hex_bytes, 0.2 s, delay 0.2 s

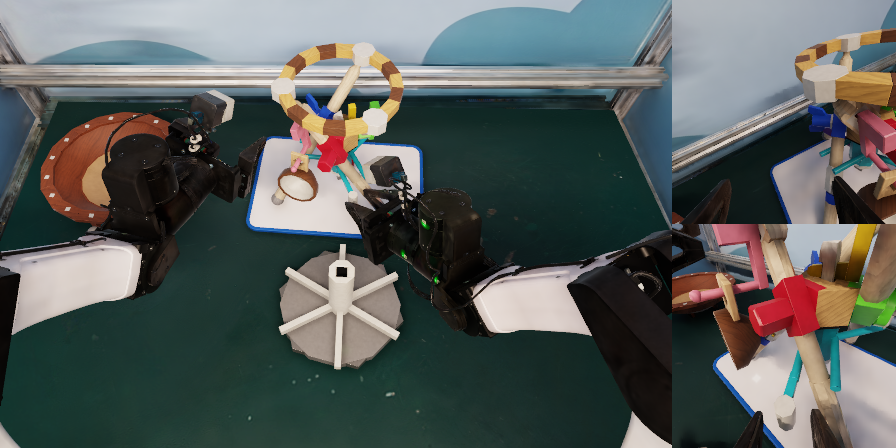R 44 601 428, -58 29 76, 79 0 61, 31. L -137 516 489, 42 12 90, 88 18 -44, 75. Camera 703, 1 84 54, 100 -1 0

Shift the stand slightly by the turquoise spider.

8048048417F67FC812AAE800800800800800800397
